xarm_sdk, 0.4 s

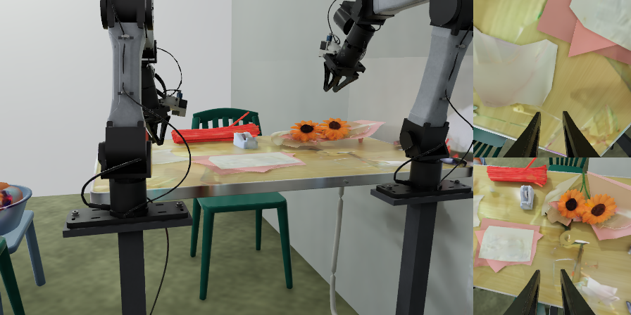R 344 -263 207, 54 14 -83, 17 -98 -6, 31. L 387 223 69, 7 -19 -98, -89 -46 2, 33. Camera -709 325 262, 94 -28 -22, -28 -96 1
right.set_servo_cartesian([343.5, -263.4, 207.4, -176.1, -33.8, 7.4])
right.set_gripper_position(283)
left.set_servo_cartesian([386.8, 223.4, 69.1, 178.6, -11.5, -62.4])
left.set_gripper_position(301)

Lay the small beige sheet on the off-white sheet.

right.set_servo_cartesian([340.9, -279.9, 208.0, -179.2, -35.5, 9.4])
right.set_gripper_position(293)
left.set_servo_cartesian([402.7, 207.7, 59.8, 179.3, -10.1, -68.6])
left.set_gripper_position(299)
